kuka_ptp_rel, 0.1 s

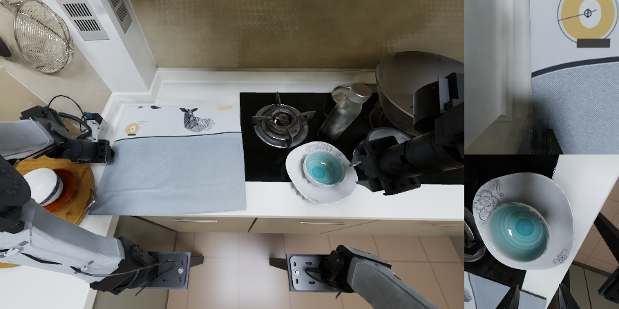R joints -16 67 61 -75 -6 60, 203 -270 163, 19 6 -98, -95 -25 -20, 36. L joints 38 106 60 -25 14 34, 329 435 16, 40 1 -92, 2 -100 0, 14. Camera 39 10 554, 48 2 -88, 1 -100 -1

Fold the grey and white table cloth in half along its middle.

L: PTP_REL {A1 0.00, A2 0.07, A3 -0.04, A4 0.14, A5 -0.03, A6 -0.01}
L: GRIP(6.8)
